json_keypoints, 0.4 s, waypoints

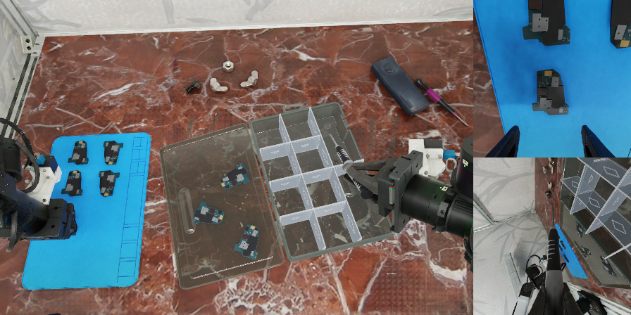R 248 -148 198, 56 71 -43, -44 -18 -88, 13. L 216 370 42, 11 2 -99, 3 -100 -2, 59. Camera 5 -9 726, 46 6 -89, 1 -100 -6
{"right": {"points": [181.0, -232.5, 249.6, 255.3, -144.5, 212.2, 240.8, -150.5, 183.4]}, "left": {"points": [203.4, 367.3, 160.9, 217.2, 330.6, 40.8, 214.8, 409.9, 42.5]}}

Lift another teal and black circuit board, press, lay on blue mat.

{"right": {"points": [181.1, -232.5, 249.9, 252.6, -145.6, 206.8, 243.7, -149.3, 189.3]}, "left": {"points": [200.6, 366.4, 162.9, 215.7, 329.9, 42.8, 213.3, 409.4, 44.7]}}
